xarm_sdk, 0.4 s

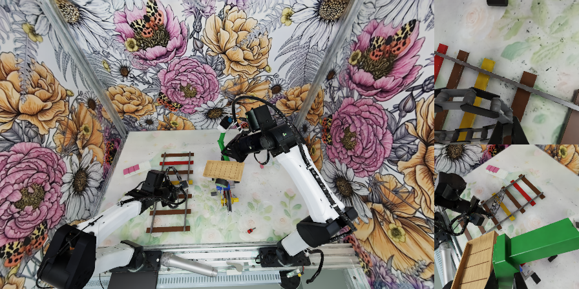R 293 -64 368, 28 68 -68, 83 -53 -19, 14. L 273 161 78, 44 -41 -80, -89 -33 -32, 8. Camera -98 -26 885, 63 -1 -77, -3 -100 0
right.set_servo_cartesian([292.8, -64.0, 367.7, -163.9, -45.3, 45.9])
right.set_gripper_position(126)
left.set_servo_cartesian([273.0, 160.6, 78.4, -158.4, -30.7, -81.4])
left.set_gripper_position(76)

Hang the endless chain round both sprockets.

right.set_servo_cartesian([292.6, -64.0, 367.8, -163.9, -45.3, 45.8])
right.set_gripper_position(0)
left.set_servo_cartesian([215.6, 96.5, 122.8, -150.5, -57.6, -95.2])
left.set_gripper_position(0)
